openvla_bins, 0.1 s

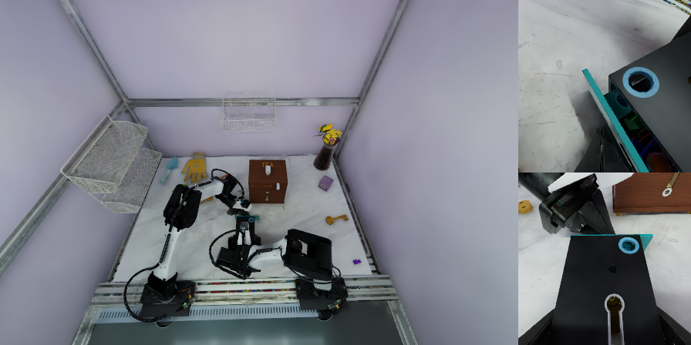R -64 293 862, -4 -24 97, 100 0 4, 87. L -61 218 963, 70 67 24, -48 69 -54, 1. Camera 904, 0 -63 -78

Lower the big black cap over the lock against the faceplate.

128 129 129 128 129 128 215 128 128 128 128 128 128 5
